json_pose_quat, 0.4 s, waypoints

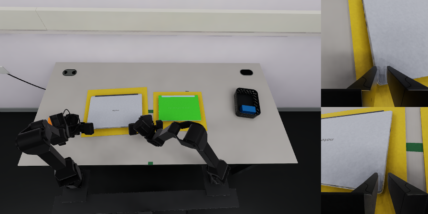R 310 31 43, 74 29 -61, 21 -96 -20, 17. L 296 358 45, 62 -24 -75, -13 -97 21, 16. Camera -143 -39 1000, 50 -3 -86, -2 -100 2
{"right": {"position": [0.310, 0.031, 0.043], "rotation": [0.138, -0.895, -0.053, -0.420], "gripper": 0.017}, "left": {"position": [0.296, 0.358, 0.045], "rotation": [0.120, 0.934, -0.024, 0.335], "gripper": 0.016}}

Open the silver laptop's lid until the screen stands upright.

{"right": {"position": [0.312, 0.037, 0.030], "rotation": [0.140, -0.895, -0.052, -0.420], "gripper": 0.016}, "left": {"position": [0.298, 0.354, 0.031], "rotation": [0.120, 0.935, -0.021, 0.334]}}
